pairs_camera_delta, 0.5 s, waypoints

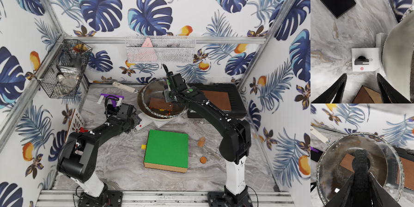R 83 -58 906, -17 -14 98, 96 -25 13, 32. L -123 112 958, 19 8 98, 71 -70 -8, 64. Camera 902, 1 -62 -78

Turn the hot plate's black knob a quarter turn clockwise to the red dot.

R: position x=-21 y=-4 z=+0 rotation rx=+0.2 ry=-5.3 rz=-0.4 grip=-32 | L: position x=+0 y=+0 z=+0 rotation rx=-0.1 ry=-0.1 rz=+0.0 grip=+1
